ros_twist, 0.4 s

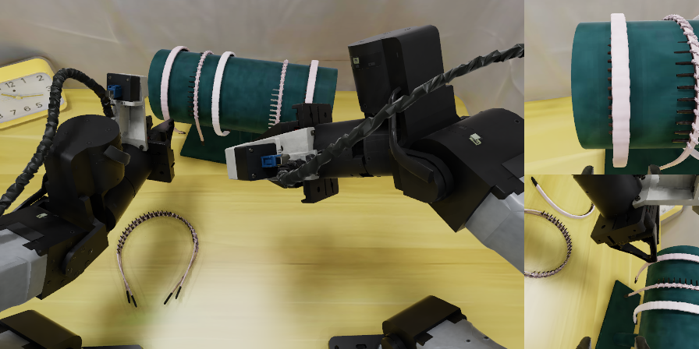R 203 -31 228, 33 78 -54, 79 9 61, 26. L 315 110 160, 93 -22 -30, -22 -97 3, 31. Camera -58 -21 592, 54 -4 -84, -4 -100 2

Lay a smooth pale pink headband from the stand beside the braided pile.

right_twist: {linear: {x: 0.002, y: -0.001, z: -0.001}, angular: {x: -0.01, y: 0.00, z: -0.01}}
right_gripper: {position: 0.026}
left_twist: {linear: {x: 0.036, y: -0.011, z: -0.013}, angular: {x: 0.01, y: 0.00, z: -0.01}}
left_gripper: {position: 0.032}
